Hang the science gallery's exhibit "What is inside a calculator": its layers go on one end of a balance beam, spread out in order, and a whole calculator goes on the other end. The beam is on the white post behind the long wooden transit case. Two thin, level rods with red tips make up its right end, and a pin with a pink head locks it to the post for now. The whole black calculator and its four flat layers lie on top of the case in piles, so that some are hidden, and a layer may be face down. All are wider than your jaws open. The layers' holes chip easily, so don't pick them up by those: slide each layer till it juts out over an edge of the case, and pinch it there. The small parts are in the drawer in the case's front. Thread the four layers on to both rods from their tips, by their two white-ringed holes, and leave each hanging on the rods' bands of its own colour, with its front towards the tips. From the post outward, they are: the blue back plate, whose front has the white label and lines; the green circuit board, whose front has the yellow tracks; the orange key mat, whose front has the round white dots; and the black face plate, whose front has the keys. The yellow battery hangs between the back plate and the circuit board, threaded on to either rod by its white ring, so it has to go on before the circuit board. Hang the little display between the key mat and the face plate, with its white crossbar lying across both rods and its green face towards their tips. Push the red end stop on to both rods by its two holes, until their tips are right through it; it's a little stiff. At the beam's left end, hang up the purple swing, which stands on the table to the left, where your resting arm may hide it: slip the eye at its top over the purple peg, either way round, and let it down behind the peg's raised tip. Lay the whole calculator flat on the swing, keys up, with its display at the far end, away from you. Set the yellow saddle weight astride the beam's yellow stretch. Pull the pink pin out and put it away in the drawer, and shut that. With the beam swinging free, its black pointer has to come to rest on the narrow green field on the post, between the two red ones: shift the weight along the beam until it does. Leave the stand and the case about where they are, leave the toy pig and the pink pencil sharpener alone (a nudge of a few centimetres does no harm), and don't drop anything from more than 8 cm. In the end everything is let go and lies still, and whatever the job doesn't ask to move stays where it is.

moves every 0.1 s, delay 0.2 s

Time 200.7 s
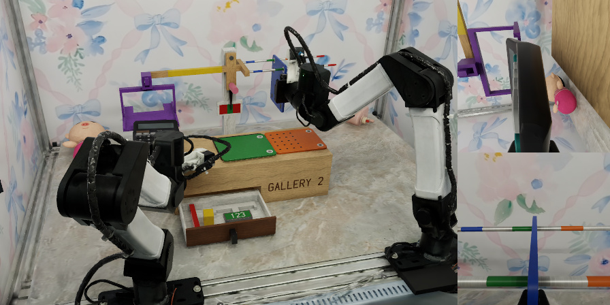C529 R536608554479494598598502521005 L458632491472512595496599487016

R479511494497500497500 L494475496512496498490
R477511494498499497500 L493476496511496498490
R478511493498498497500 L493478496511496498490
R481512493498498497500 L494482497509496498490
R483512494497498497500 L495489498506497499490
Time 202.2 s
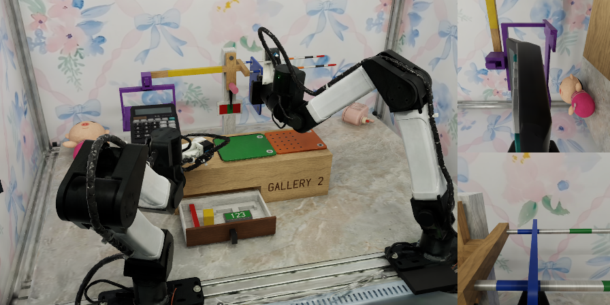C529 R521608551478494597597502522005 L458624490471500596498600499016

R493512496498498497514
R494511497498499497514
R496509497498499498508
R499505499
R501502500
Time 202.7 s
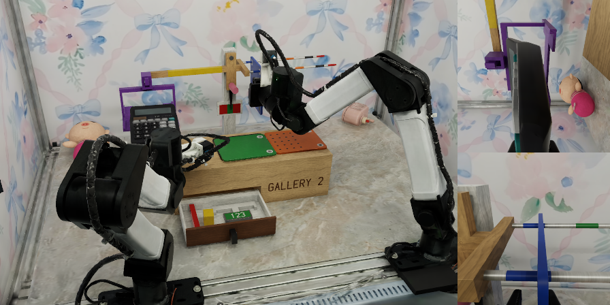C529 R519610550477495597597501523019 L458625490471500596498600499016

R502501500
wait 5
R501501500500500500491 L498495508503499500490
R501500500500500500491 L496490516505498500490
R501499500500500500492 L494489524505498500490
L495486529506498500490
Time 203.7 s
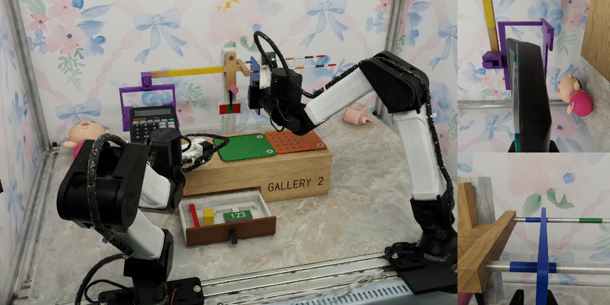C529 R519611550477497597597500523013 L457625491470501595498600498016

L496485530507500500490
L497484531507501500490
L496487531506502500490
L497489532505502500490
L497490532505502500490
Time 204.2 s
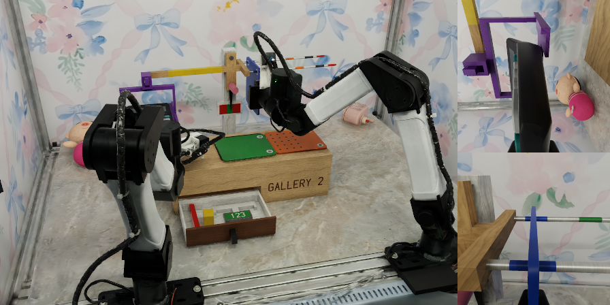C529 R519611550477497597597500523005 L454627502467503594498600496016

L497492532504502500490
R500498499500500500505 L497493532504502500490
R500499499500500500505 L496494532504502500490
R500498500500500500513 L496494532504502500490
R500497500500500501511 L496494532504502500490
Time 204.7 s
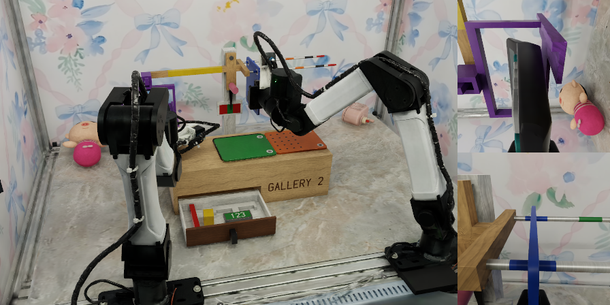C529 R519611550477497597597500523007 L451627515466503594498600496016

R503496492501501501506 L497494527504502500490
R506495484 L499495522504502500490
R510497476 L500498514504502500490
R511493471502502502500 L501501510504502500490
R513494467500504505500 L502503507503501501490
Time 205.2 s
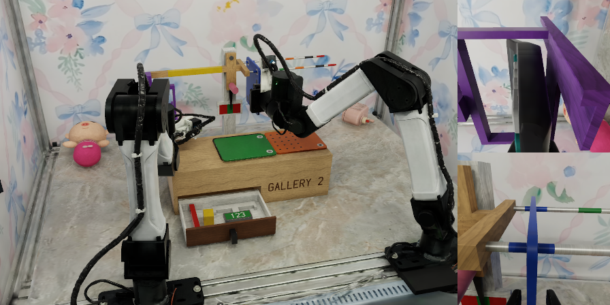C529 R520614548476499597597498524019 L448627525466502594498600497016

R516497463497506507500 L502504505
R515498470497506507500 L502502504
R515502478492509509500 L502501503
R516507486487512511500 L502501502
R515510489485513511500 L502500502500501501523
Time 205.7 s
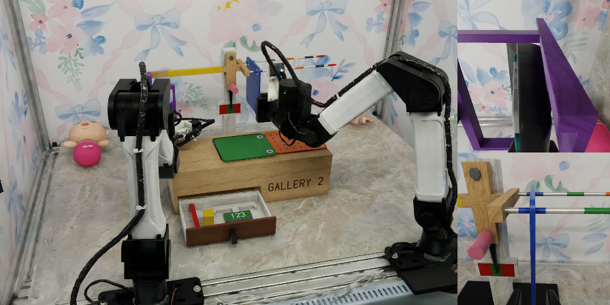C529 R524614534478502597597502522019 L448629527467500594498600499016

R513508491485512512500 L502500502500501501523
R512504494485513513500 L502501502500501501520
R512501496485514514500 L502504501
R513501495483514515495 L506506491
R514503494482515514495 L508507482498500500500
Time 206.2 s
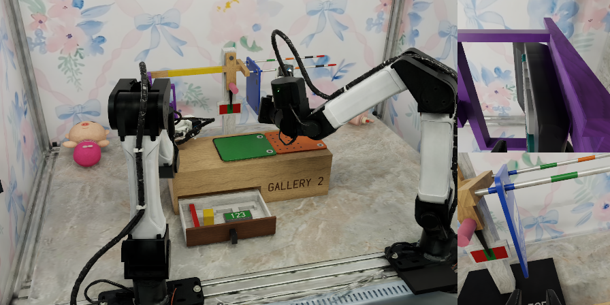C529 R528617530487515598598515510019 L448627527467498594498600501037

R516506493480515514500 L511508473497500500500
R517508493480516514500 L513504467498501500500
R518510492479516513500 L506498465497500500500
R518512491478516513500 L497497464495500501500
R517515491479515511500 L489490465496499501500
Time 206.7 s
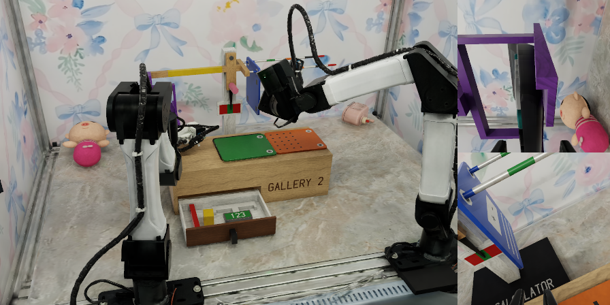C529 R531616529498537593592536488015 L452629520469500595498600500037

R516519492480514509500 L487489468497498501500
R515523493481512505500 L487493473496498500500
R513523494480512506495 L493505483494499500500
R512519494480512508495 L497516491492500500500
R511515494479513510500 L500523496491501500500
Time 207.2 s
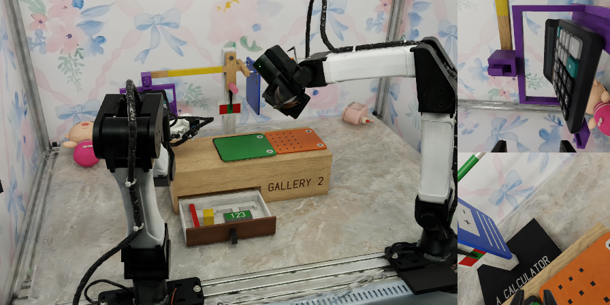C529 R535616527503556583581547465013 L448617509467493594498600507037

R511515493479514510500 L500523497491501500500
R511515493478514510500 L500520497492500500500
R511517492477514510500 L500519497493500500500
R512517491477513510500 L500515497494500500500
R511516491477513511500 L500509498497500500500
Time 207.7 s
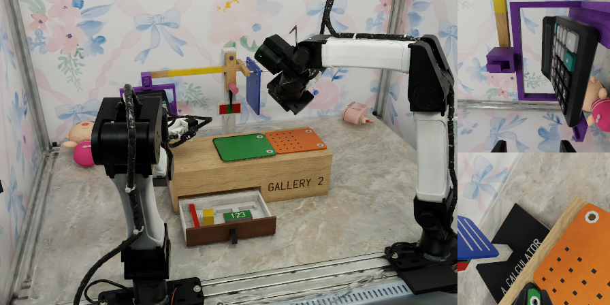C529 R538617526502574567566549443009 L448619508468496595498600504037

R510516490477513511500 L500503499
R508515491477513511500
R508515491477512511500 L500498499
R508515491477512511500 L500497499
R508513494481510508491 L500497500
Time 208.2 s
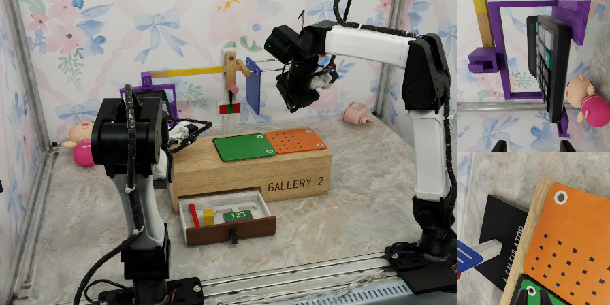C529 R542619525496588547546543422009 L448622507468500595498600499037

R507511497484509506491 L500497500
R507510499487507504500 L500497500
R506509500490506502500 L500497500
R505509499493504500500 L500497500
R502508499495502499500 L500497500
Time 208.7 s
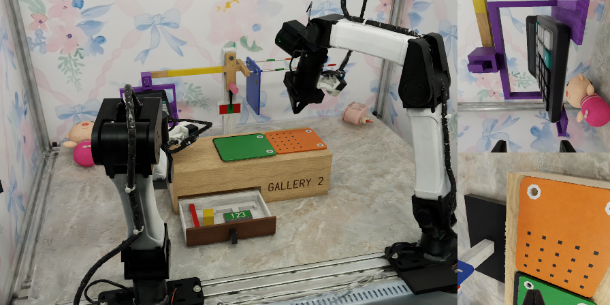C529 R545620525489594531530533411000 L448623507468500595498600499037

R502508499496501498500 L500497500
R503508500497501497500 L500497500
R503507501497501496500 L500498500
R503507501498500497500
R503504501
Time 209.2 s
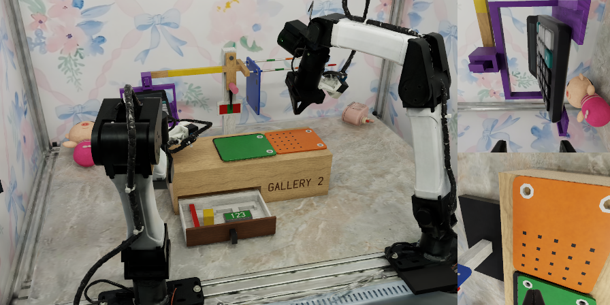C529 R546621524488595528528530409000 L448622507468500595498600499037

R503501501
R502500500
hold
hold
R498508514 L505510490491499498500
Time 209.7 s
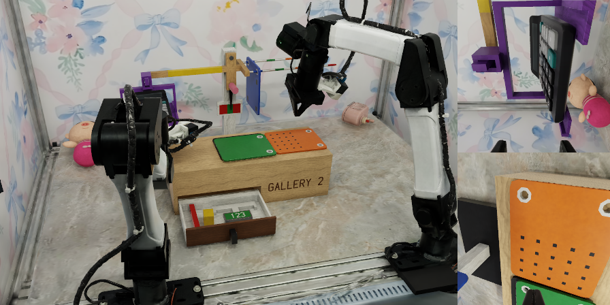C529 R546622525489596527528529408000 L448622507468499595498600500037

R495517527502498500500 L511519481482498496500
R495525537 L515519472478497495500
R494527541 L518523469476497494500
R492523538503499502500 L515528469474496494500
R490519534503499504500 L515526469473496494500
R490516525503499504500 L514523467474495494500
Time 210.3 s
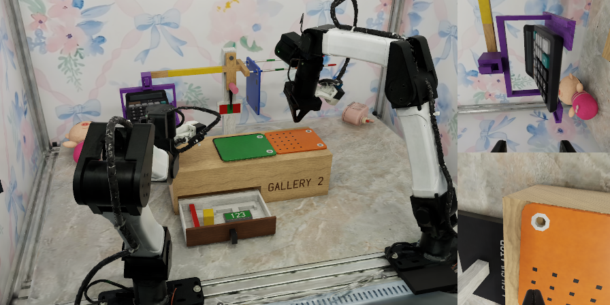C529 R547632534493596525529526408000 L454620499470511595501599489037

R490516518503499504500 L514520464474495494500
R492512511502499503500 L515520461474495494500
R494513506 L515520459473494494500
R496514502 L516520457472495494500
R497515500499499501500 L516521456470495494500
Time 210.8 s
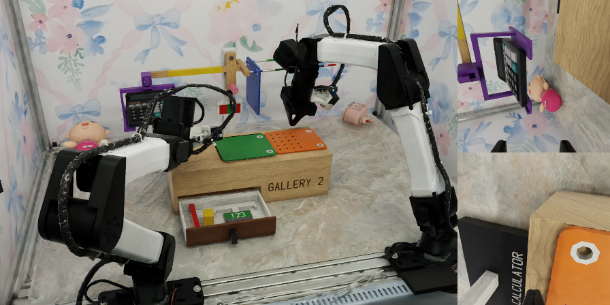C529 R546637542491596528528529409000 L464622488474535590509594466037

R497511500 L518523455467495495500
R496507500 L520525454464496495500
R496504498 L521529455461497496500
R496504494 L521528454460498495500
R497504489 L524526457460499493500
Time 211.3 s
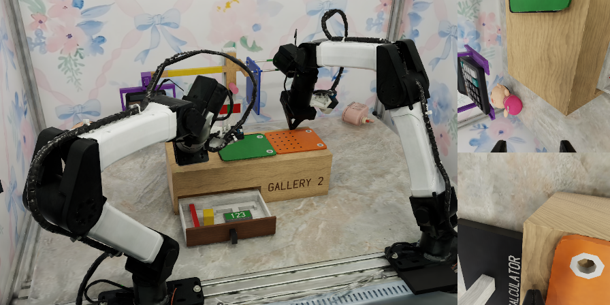C529 R546641542491596527528529408000 L477624477482564574516577438037

R498504485 L527522460460500492500
R501504481 L528522467463501491500
R502505477 L529522471464501491500
R503505472 L524525475468502492500
R504505469496500499500 L519526479471502494500
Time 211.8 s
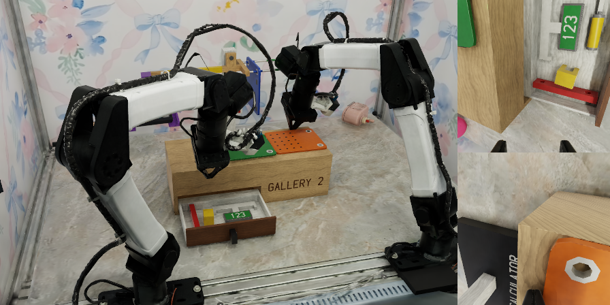C529 R546641541489595530528532409000 L490633468491591540521541411037

R505506468496500499500 L510532485476502496511
R505506468496500499500 L506535491480502497511
R506506468495500499500 L499539493482502499513
R506506467495500499500 L493544492482501501507
R506506469495500499500 L492532490486501502500
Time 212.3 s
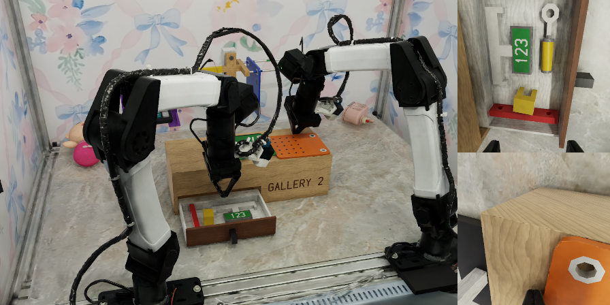C529 R547641534489594531527533410000 L496644466500599513523513404049

R506506469495500498500 L495517490491502502500
R505505472495500498500 L498505490494502501500
R504505474495499498500 L497503490495502501500
R504505478495499499500 L496503489494501502500
R504505481495500499500 L495503489494501502500
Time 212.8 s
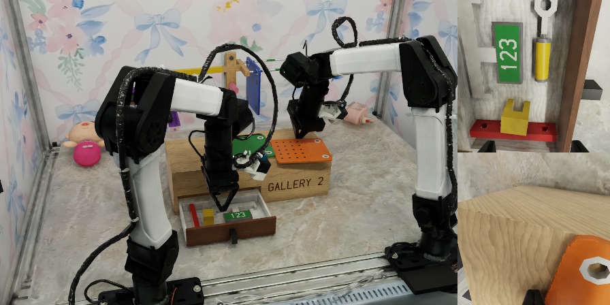C529 R549641527489594531527533410000 L495653466500600505523505403054

R503505484495500499500 L495503489494501503500
R503505485495500499500 L496503491495501503500
R503503488494500498500 L496502493496500502500
R504502492494500498500 L498502495
R504497493494499497500 L499500498
